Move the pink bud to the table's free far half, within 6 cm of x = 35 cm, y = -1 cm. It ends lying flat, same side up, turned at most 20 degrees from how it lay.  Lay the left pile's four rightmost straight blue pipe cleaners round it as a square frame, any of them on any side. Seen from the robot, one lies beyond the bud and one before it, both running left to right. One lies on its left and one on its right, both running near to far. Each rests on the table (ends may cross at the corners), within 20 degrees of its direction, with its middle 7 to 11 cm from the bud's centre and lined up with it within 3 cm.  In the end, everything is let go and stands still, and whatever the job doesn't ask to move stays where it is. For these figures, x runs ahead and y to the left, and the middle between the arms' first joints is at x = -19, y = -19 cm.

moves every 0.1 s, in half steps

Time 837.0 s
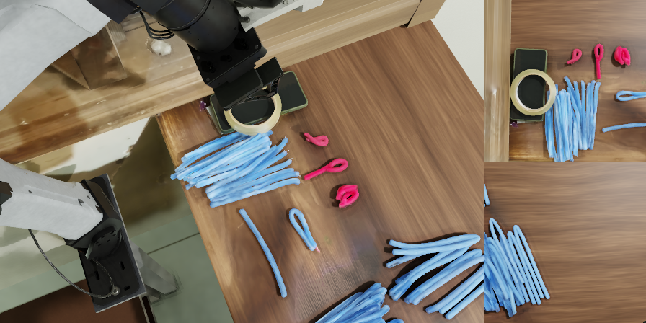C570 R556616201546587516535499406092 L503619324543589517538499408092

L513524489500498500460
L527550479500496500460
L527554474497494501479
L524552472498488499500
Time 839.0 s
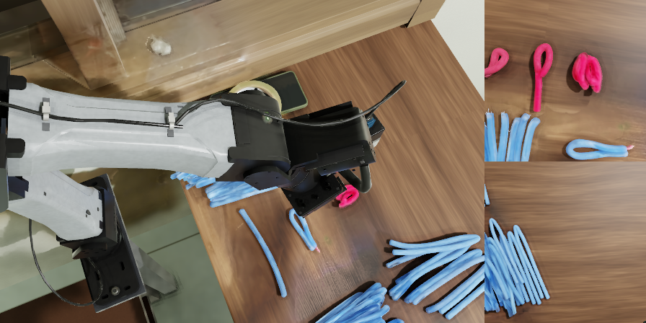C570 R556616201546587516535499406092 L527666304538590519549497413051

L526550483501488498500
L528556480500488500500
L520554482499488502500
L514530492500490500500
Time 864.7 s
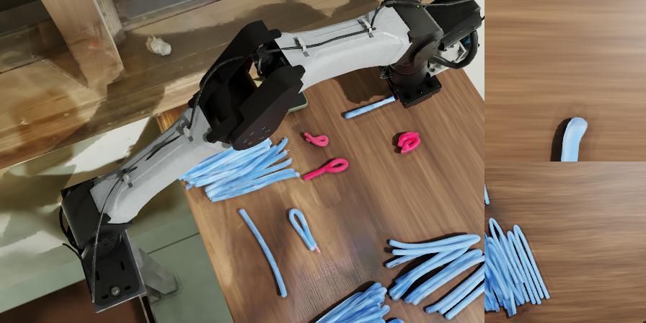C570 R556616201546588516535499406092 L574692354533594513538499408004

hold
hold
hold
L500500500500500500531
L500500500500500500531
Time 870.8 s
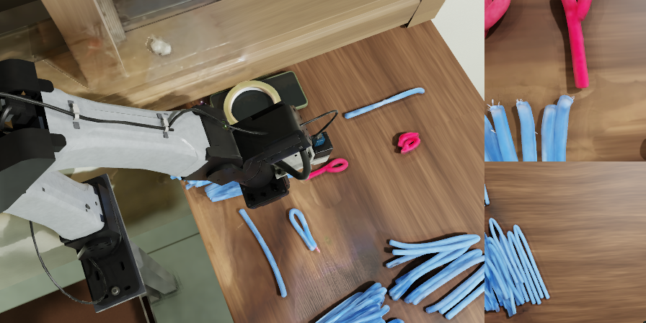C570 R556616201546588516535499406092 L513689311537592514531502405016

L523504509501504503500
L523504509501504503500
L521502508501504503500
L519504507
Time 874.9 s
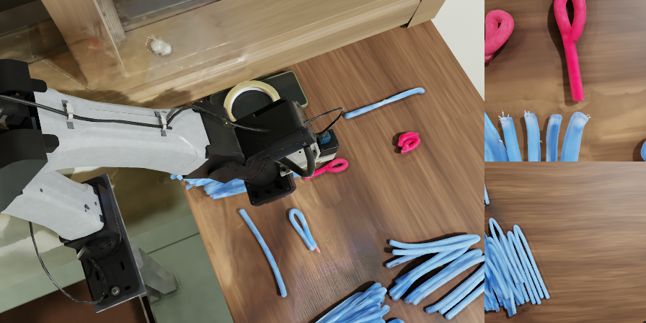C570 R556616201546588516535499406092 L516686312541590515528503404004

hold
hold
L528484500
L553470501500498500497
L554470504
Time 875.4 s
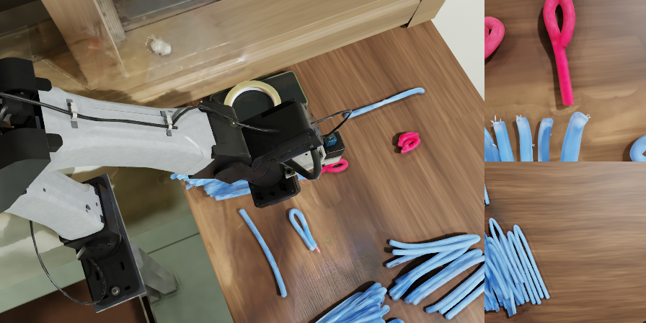C570 R556616201546588516535499406092 L519684311540591513527502404004

L574470512500494496497
L579478512501492498497
L591480512501492498497
L595484512501490498497
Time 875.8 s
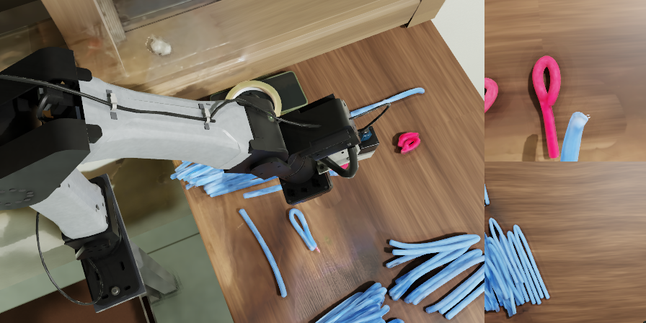C570 R556616201546588516535499406092 L530682311541590514528502404004

L597488513500490500497
L595492512500490500497
L596494511501492498497
L598494512501492498497
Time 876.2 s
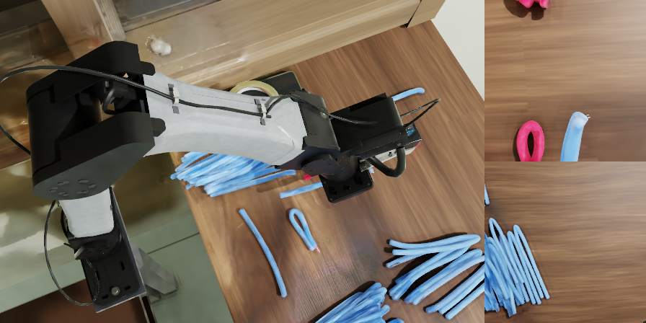C570 R556616201546588516535499406092 L544681312540590514530502405004

L594496510502492501497
L596498511502490501497
L598498512501490498497
L595498512501490498497
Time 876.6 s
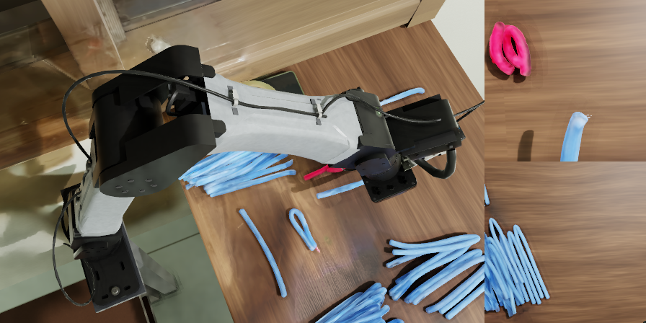C570 R556616201546588516535499406092 L559680312540591515532502405004

L593500511501492498497
L596502511501492498497
L594504510501492498497
L594510510500492500497
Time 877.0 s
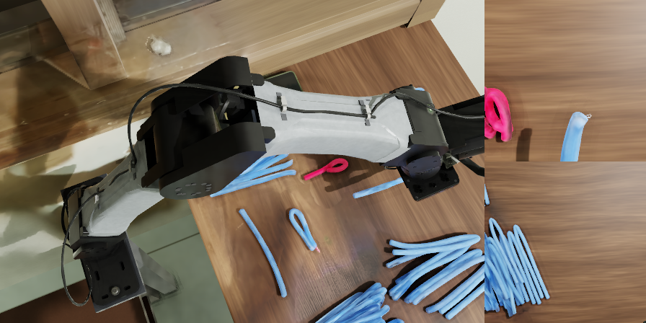C570 R556616201546588516535499406092 L573680313539591516534501406004

L592516510502492501497
L585518509503492499497
L569528509501492498497
L556532508501494498497
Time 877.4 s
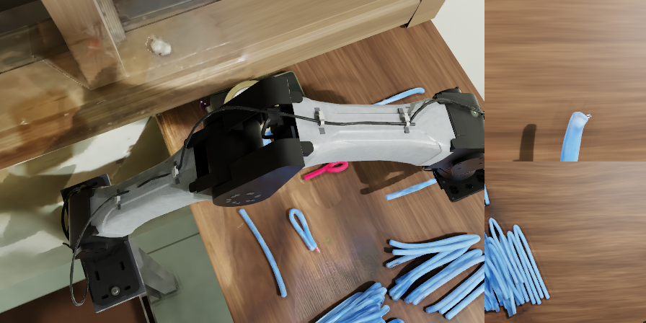C570 R556616201546588516535499406092 L585682313539591516536501407004

L543532509502494501497
L527536509
L516536507
L510534506501496503497
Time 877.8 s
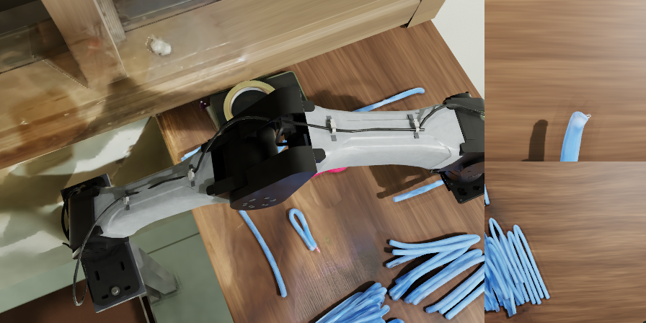C570 R556616201546588516535499406092 L589685313538591516537501407004

L509532505
L507538504
L507536504501496505497
L506538506501498505497
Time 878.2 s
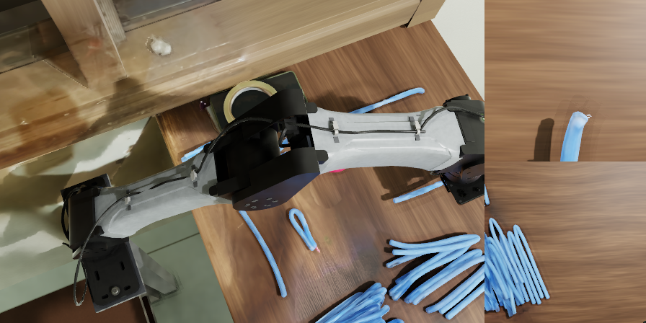C570 R556616201546588516535499406092 L589688313537591516537501407004

L506538506
L506528506
L506518506
L506516506
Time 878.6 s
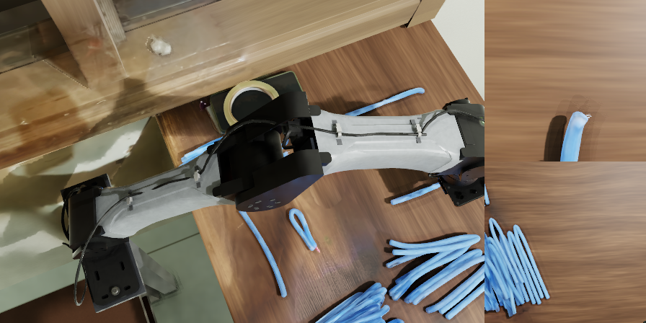C570 R556616201546588516535499406092 L589690313536592516537502407004

L506516506
L506516506
L506514506
L504510505
L502502504
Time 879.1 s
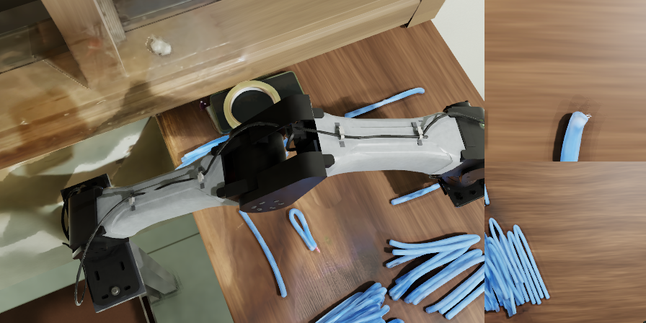C570 R556616201546588516535499406092 L590692314536592517538502407004

hold
hold
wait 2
L500502500500498500531
L500500500500498500531
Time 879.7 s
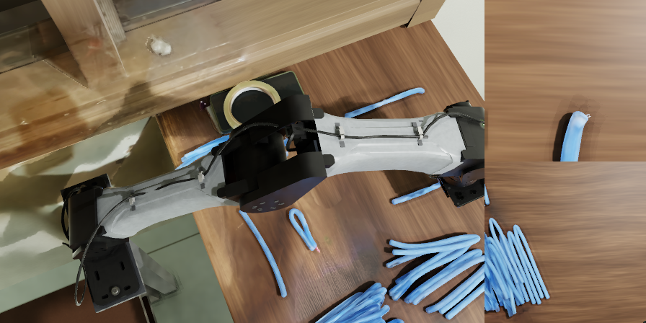C570 R556616201546588516535499406092 L590692314536592517538503408023

L500500500500498500519
hold
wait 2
L498494499
L498486499
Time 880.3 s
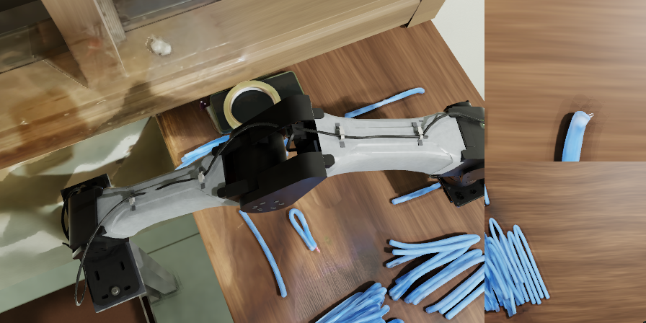C570 R556616201546588516535499406092 L589692314535592518539503408033

L501470498500502496500
L504452498501502491500
L482424499501502491500
L462396498501502491500
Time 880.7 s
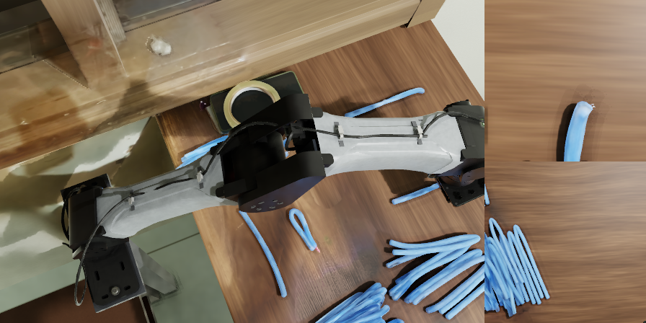C570 R556616201546588516535499406092 L587690314534593517539503408033

L441386498502504489500
L430392500501504487500
L421418500502504489500
L410454498500506496500
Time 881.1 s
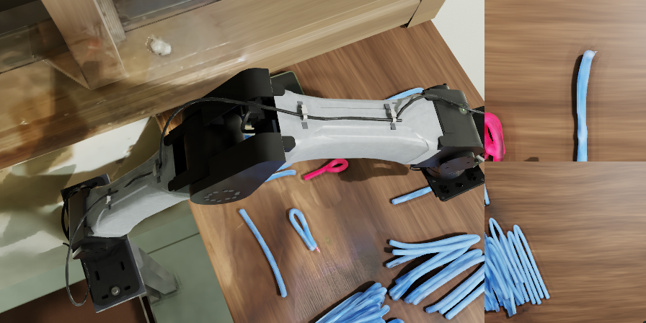C570 R556616201546588516535499406092 L577677312538591518538502408033

L407476500499506497500
L402486505499506497500
L402486505500506496500
L402484505500506496500
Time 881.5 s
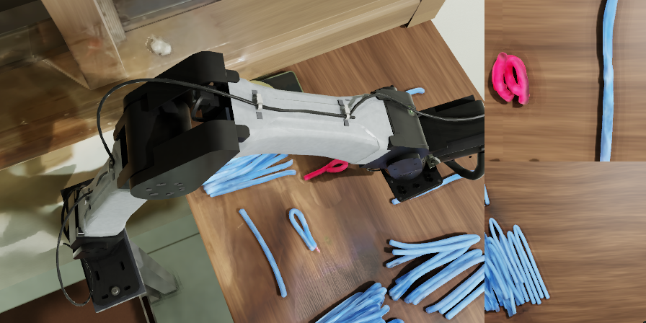C570 R556616201546588516535499406092 L562678312538591519538504407033

L401486502499506495500
L402490500499506495500
L402494500499506495500
L403496498498508496500
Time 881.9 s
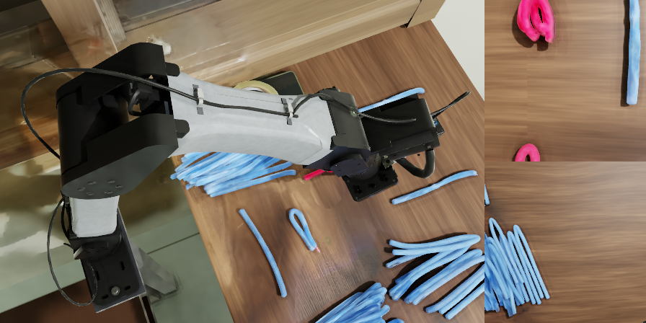C570 R556616201546588516535499406092 L548678313539590519537504407033

L402498500498508496500
L403500498499508495500
L403504496499508495500
L403510496499508495500
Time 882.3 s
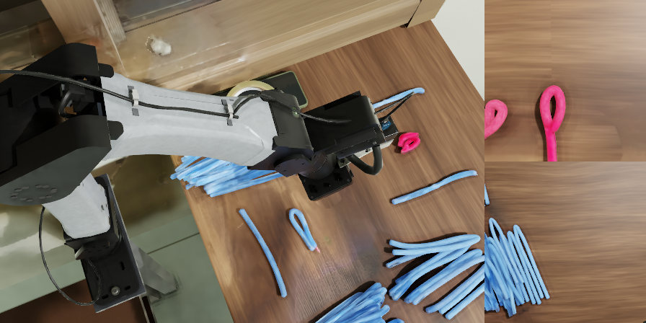C570 R556616201546588516535499406092 L533679313540590519536503407033

L410514495498508496500
L420514494499508497500
L434514493499508497500
L457508493498506496500
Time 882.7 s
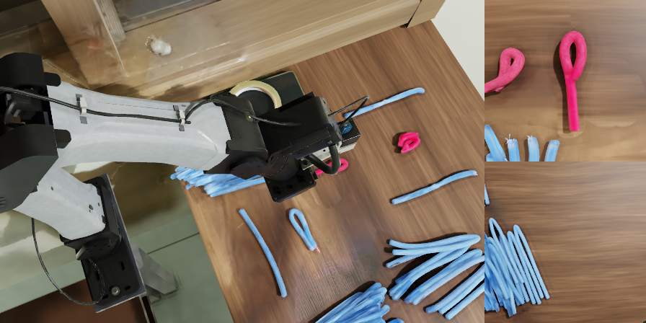C570 R556616201546588516535499406092 L522681313540590518535503406033

L464510495498506496500
L465512493498506496500
L460514493498506496500
L466512494498506496500
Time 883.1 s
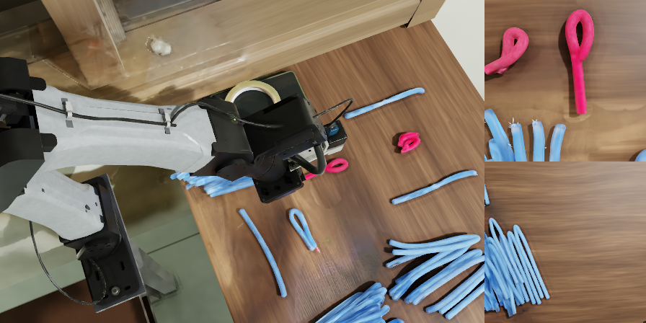C570 R556616201546588516535499406092 L518683313540590518535503406033

L470512496498506496500
L471512494498506496500
L469512493499504497500
L470510492498504496500
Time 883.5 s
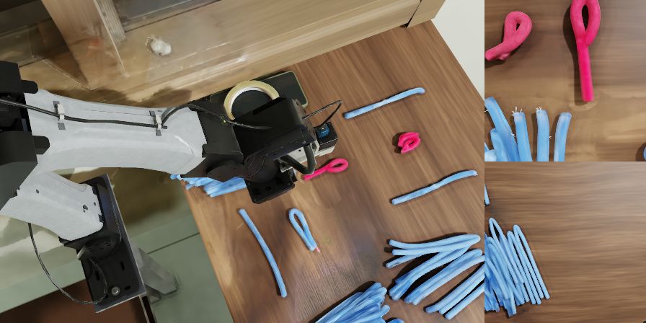C570 R556616201546588516535499406092 L515684313540590518534503406033

L476508493498504496500
L480506495498504496500
L485504494498504496500
L485504494499504497500
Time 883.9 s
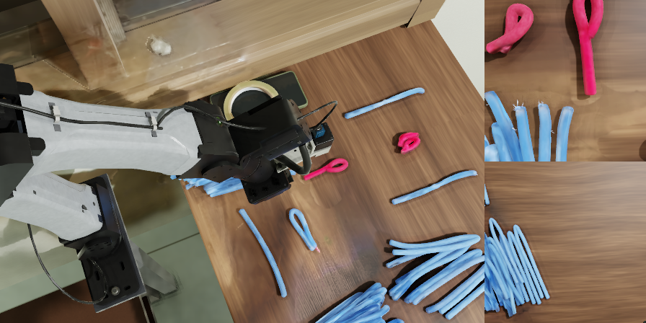C570 R556616201546588516535499406092 L514685313540590518534503406033

L485502494499504497500
L485502494499504497500
L489502496
L495502497
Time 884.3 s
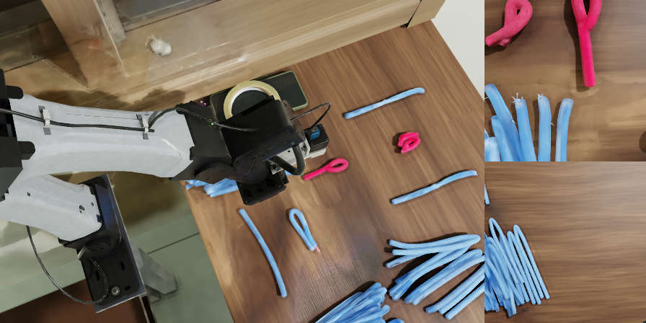C570 R556616201546588516535499406092 L513685313541589517533503406033

L497502498
hold
hold
hold
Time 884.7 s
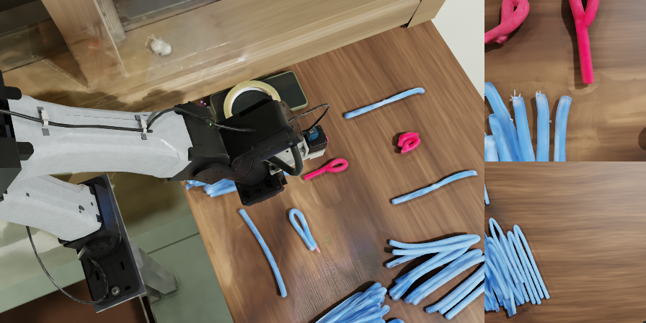C570 R556616201546588516535499406092 L512685312542589516532502405033

hold
L511508504499502502486
L521514508499504506486
L519516507498504508493
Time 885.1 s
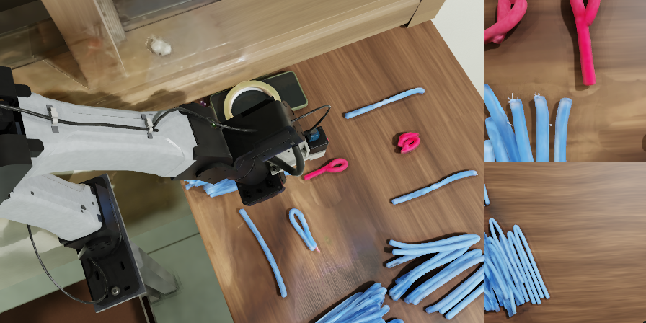C570 R556616201546588516535499406092 L512688312540591515532502405020

L519512507498502508500
L525502508500500504500
L523504509
L519504507500500504500
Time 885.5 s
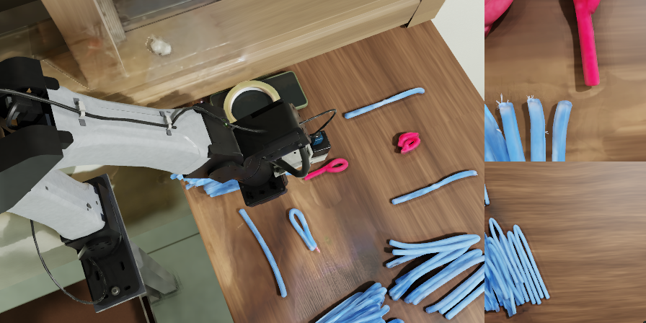C570 R556616201546588516535499406092 L512691312536592514531502405020

L518504506
L518502506499500502500
L515502506499500502500
L513502505
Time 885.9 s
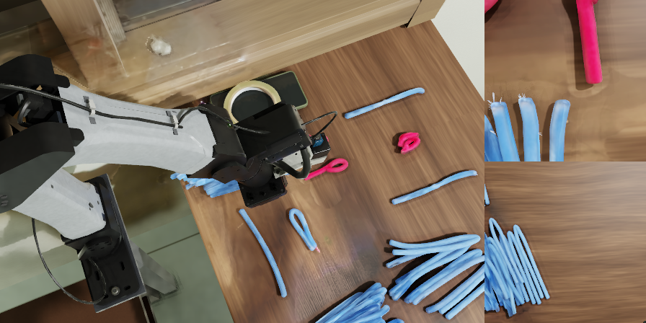C570 R556616201546588516535499406092 L512692312534593513531502405020

L511502504501500503500
L508504502
L508504502
L508504502
L508504502
L508504502
L508504502
L503504502
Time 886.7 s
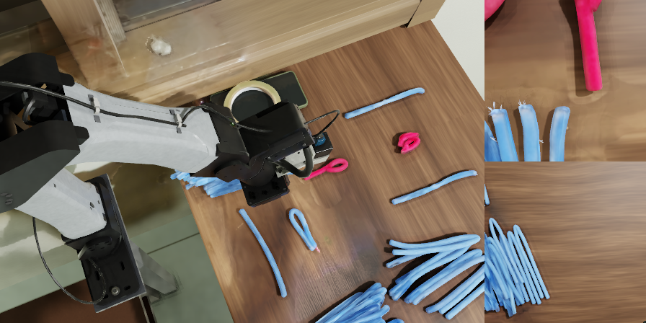C570 R556616201546588516535499406092 L513692312534593513531502405020

L502504501
L503504499
L501504498
L498504499
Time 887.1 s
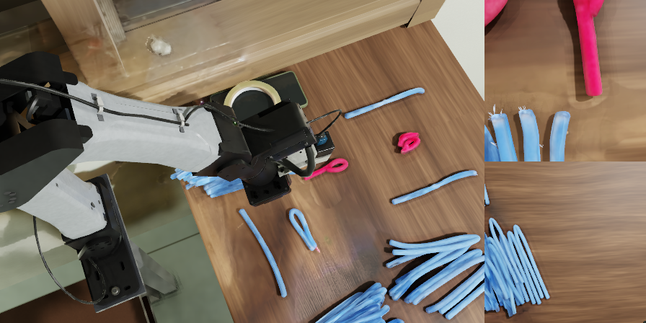C570 R556616201546588516535499406092 L514692313534593513531502405020

L497504501
L497504501
L497504501
L496504500
L496504500
L496504500498500503480
L496504500499500502480
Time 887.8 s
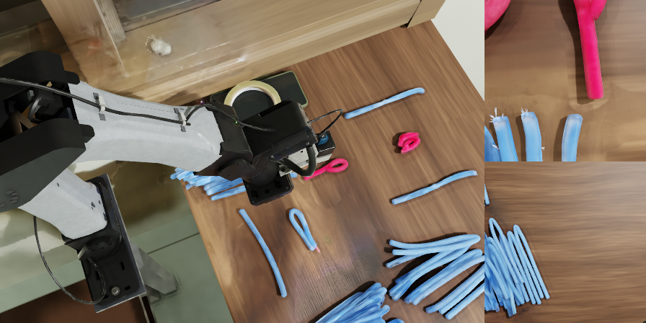C570 R556616201546588516535499406092 L514692313534593513531502405004

L500500500500500500495
L500500500
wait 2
L500492500502500497497
L501484498501500494497
L504468500504500489497
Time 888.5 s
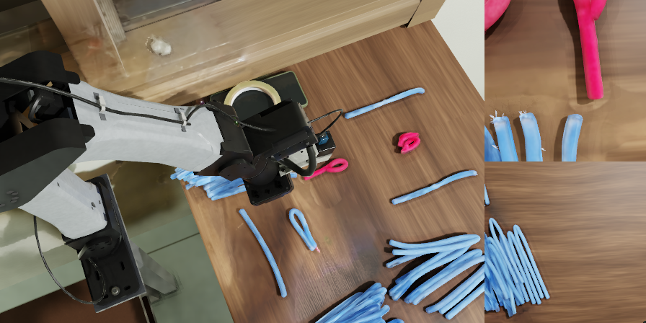C570 R556616201546588516535499406092 L514692313534593513531502405004

L508450502507500481497
L508452502506500482497
L502468501504500489497
L497486498
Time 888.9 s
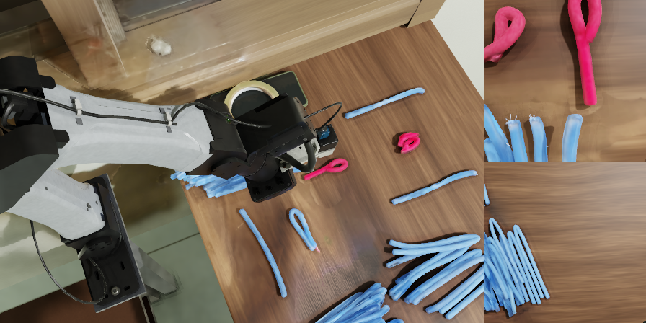C570 R556616201546588516535499406092 L516687314540591515531502405004

L497488498
L496488500
L497488498
L497490498
L494496499
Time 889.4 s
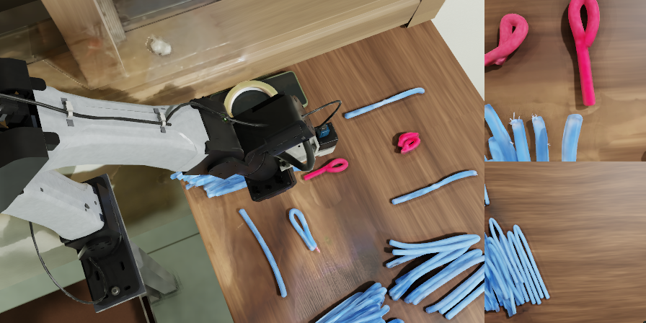C570 R556616201546588516535499406092 L516686314541590516531502405004

L494502499
L497502498
hold
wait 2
L513492498500516500497
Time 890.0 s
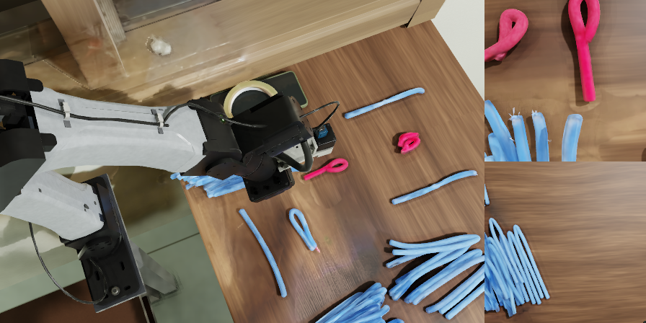C570 R556616201546588516535499406092 L515686313541590516531502405004

L527484497502532501497
L543474498503544499497
L566466499503552495497
L570466500503556495497
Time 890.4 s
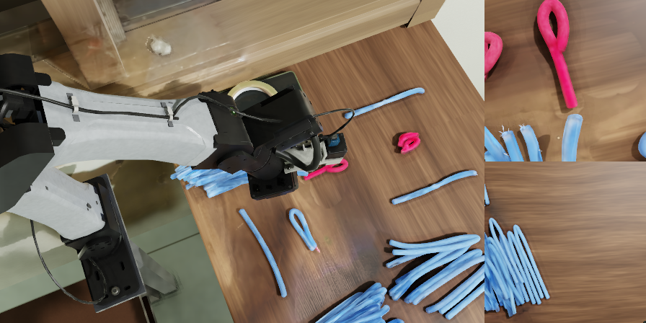C570 R556616201546588516535499406092 L518684312540591509512505401004

L567472500502556497497
L567476500502558497497
L570478500500558496497
L570482500500558496497
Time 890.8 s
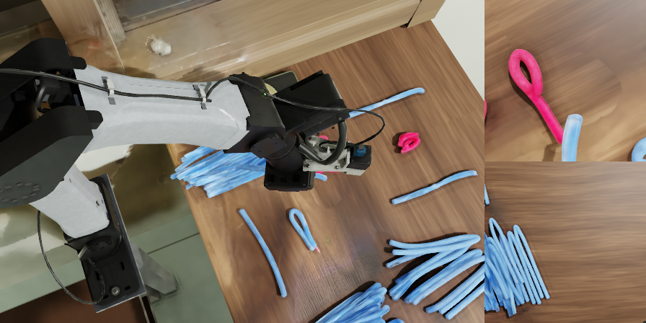C570 R556616201546588516535499406092 L526682312539592499485505401004

L570484500501558494497
L570486500500556493497
L570486500500556493497
L570488500500556493497
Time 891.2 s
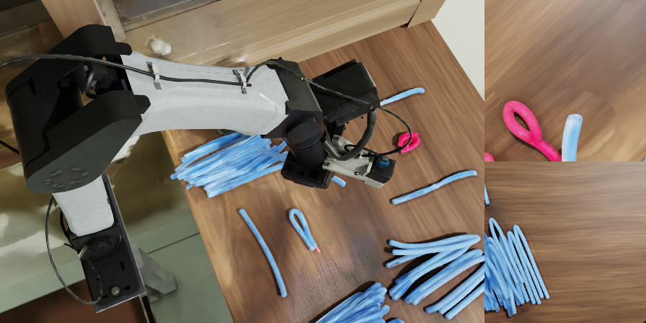C570 R556616201546588516535499406092 L533682311535593490459505409004

L570488500500558493497
L568490499500558493497
L569492497500558493497
L570498495500558493497
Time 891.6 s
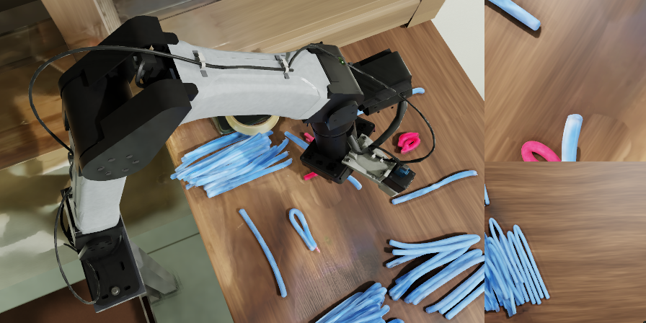C570 R556616201546588516535499406092 L540681312529594482437504423004

L570502495498558492497
L569508494498558492497
L568510491498560492497
L563518488498560492497
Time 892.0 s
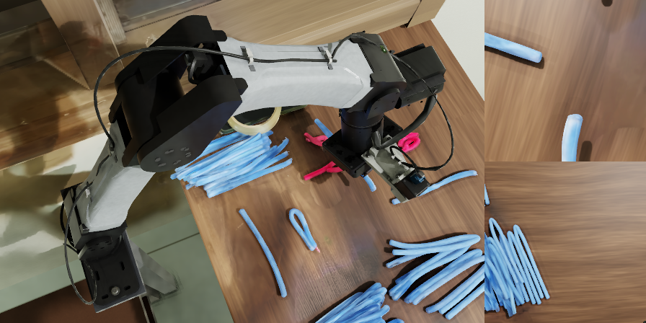C570 R556616201546588516535499406092 L547682312522594476421503439004

L558524488498556492497
L544520489496542491497
L533522492495528492497
L524520491493516496497
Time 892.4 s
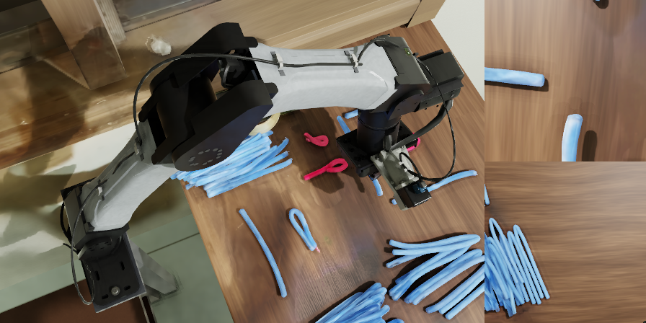C570 R556616201546588516535499406092 L552686312517595473409504458004

L521522492492510498497
L520522491491506499497
L520522491491504499497
L521520492492504498497
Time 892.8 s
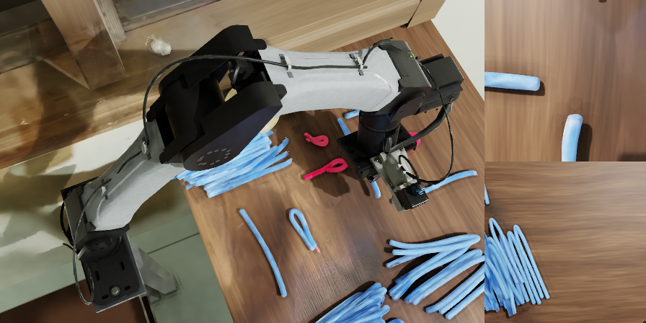C570 R556616201546588516535499406092 L552689312515595472408502460004

L520522491492504498497
L520518491492504498497
L520514491492504498497
L521510492492504498497
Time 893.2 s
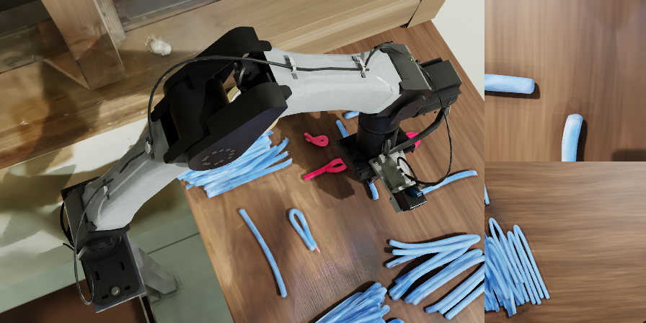C570 R556616201546588516535499406092 L552691312513595471408501460004

L521506492493502496497
L520506491491502495497
L520506491491502495497
L514506492493502496497
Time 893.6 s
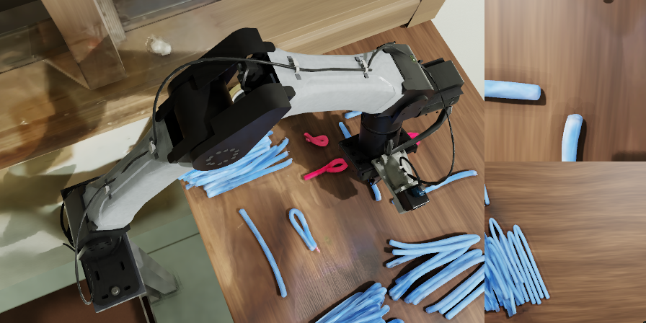C570 R556616201546588516535499406092 L553691312514594469408500460004

L509504493
L507500497
L505498499
L504500500
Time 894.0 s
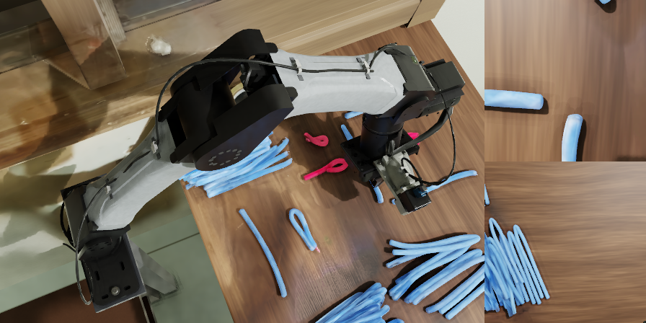C570 R556616201546588516535499406092 L554692311514593467408501461004

hold
hold
L501500503502500501531
L502500501502500501531
